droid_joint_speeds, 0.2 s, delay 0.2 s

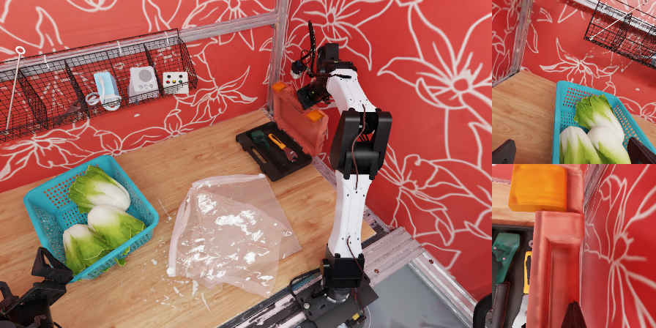R joints -28 124 122 -51 -11 -32, 502 -542 203, 62 -12 -77, 5 -98 19, 0. L joints -15 37 10 25 -24 -21, 284 293 214, 99 15 -3, 15 -92 36, 94. Camera -88 2 742, 59 -32 -75, -47 -88 1

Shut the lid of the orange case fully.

[0.33, -0.15, -0.34, 0.07, 0.23, 0.27, 1.00, 0.00, 0.00, 0.00, 0.00, 0.00, 0.00, 0.00]
